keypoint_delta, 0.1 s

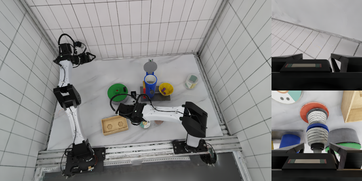R -27 831 363, -5 77 63, -100 -1 -8, 59. L -336 774 728, 58 53 61, -79 55 27, 66. Camera 933, -2 86 50, 100 2 0

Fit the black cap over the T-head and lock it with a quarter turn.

R503483488508498500499501500 L500497500496502502504498498
